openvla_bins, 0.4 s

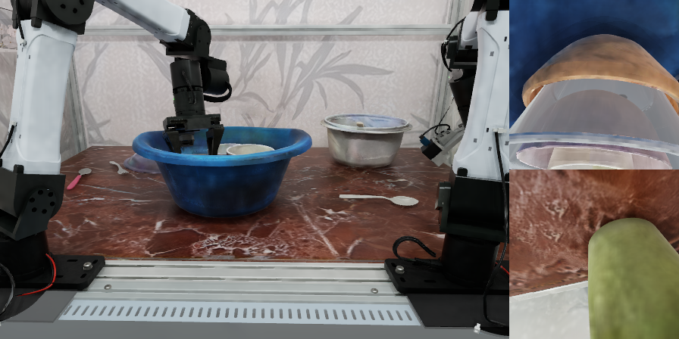R 474 -8 717, 44 87 23, 27 -38 88, 29. L -113 -13 705, 12 99 3, 93 -12 36, 61. Camera 303, 0 -95 -31

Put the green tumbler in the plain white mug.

128 128 128 128 129 128 0 128 128 128 128 128 128 169
